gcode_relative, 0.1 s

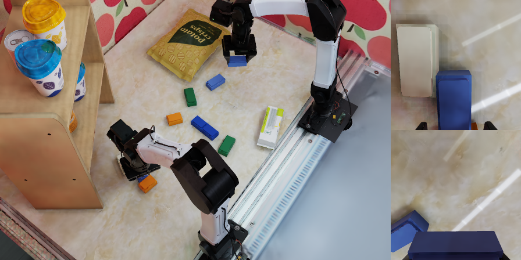R 317 -258 84, 0 1 -100, -77 -64 0, 63. L 328 246 43, 22 -11 -97, -46 -89 0, 51. Camera -135 607 1170, 31 -43 -85, -80 -59 1

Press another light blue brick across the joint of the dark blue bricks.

T1 G91 G1 X0.0 Y0.0 Z0.0 A0.0 B0.0 C0.0 S50.4
T2 G91 G1 X0.9 Y-0.5 Z-2.5 A0.0 B0.0 C0.0 S50.5
